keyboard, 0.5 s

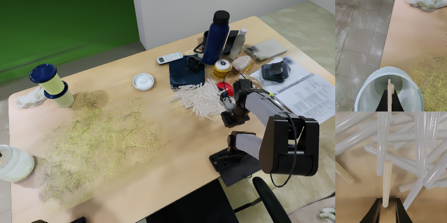R 270 727 381, -2 99 11, 95 -1 31, 23. L -601 598 202, -33 83 45, 79 -1 61, 7. Camera 742, -1 85 52, 100 1 0

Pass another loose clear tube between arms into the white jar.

R> x23 L> z39
